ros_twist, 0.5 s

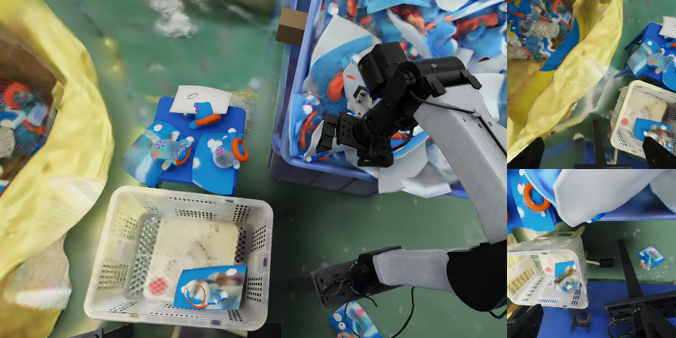R 248 -310 755, 3 15 -99, -43 -89 -15, 94. L 274 380 877, 44 0 -90, 3 -100 1, 95. Camera 53 -8 1300, 34 -19 -92, -24 -96 11

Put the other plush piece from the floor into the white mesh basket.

right_twist: {linear: {x: -0.041, y: -0.111, z: 0.003}, angular: {x: -0.09, y: 0.00, z: -0.37}}
right_gripper: {position: 0.094}
left_twist: {linear: {x: 0.000, y: 0.000, z: 0.000}, angular: {x: 0.00, y: 0.00, z: 0.00}}
left_gripper: {position: 0.095}
